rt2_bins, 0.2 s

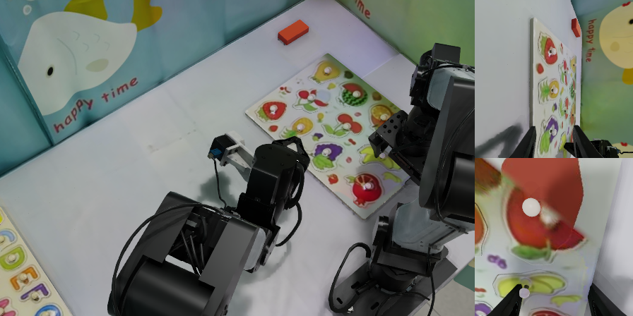R 126 -377 17, 10 0 -99, -99 -4 -10, 66. L 248 -245 43, 45 -79 -42, 4 -45 89, 40. Camera -74 129 827, 40 -32 -86, -63 -78 0

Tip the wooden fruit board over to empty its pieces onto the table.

0 128 128 128 128 128 127 93 128 128 128 128 128 128 152
